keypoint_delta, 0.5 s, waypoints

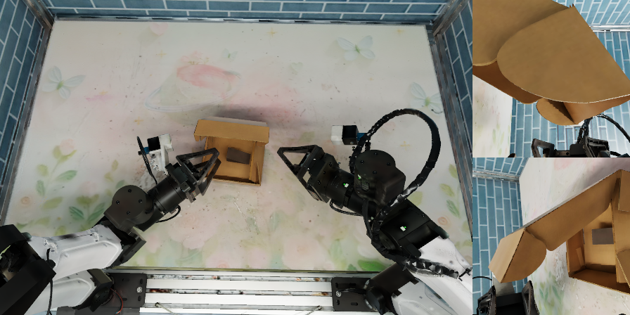R 111 653 242, -70 41 58, 44 89 -10, 77. L -43 664 251, 77 -2 63, -3 -100 0, 50. Camera 839, 0 93 36, 100 0 0

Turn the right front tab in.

R492541533518599467544531470 L502464501506562512496563464
